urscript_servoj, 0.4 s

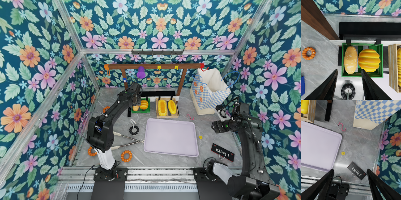R joints -18 60 67 -72 -8 -29, 224 -351 220, 42 0 -91, 22 -97 10, 78. L joints -20 101 90 -45 -11 -21, 437 183 180, 55 3 -84, 5 -100 0, 52. Camera -127 72 901, 63 -1 -78, 0 -100 1
servoj([-0.3070, 1.0535, 1.1721, -1.2593, -0.1474, -0.5031]) # right
rq_move(41) # right
servoj([-0.3537, 1.7710, 1.5700, -0.7909, -0.1927, -0.3581]) # left
rq_move(111) # left

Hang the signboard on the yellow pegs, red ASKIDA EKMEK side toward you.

servoj([-0.3090, 1.1487, 1.0709, -1.3043, -0.0269, -0.8216]) # right
rq_move(39) # right
servoj([-0.3636, 1.7528, 1.5869, -0.8245, -0.1944, -0.3603]) # left
rq_move(108) # left
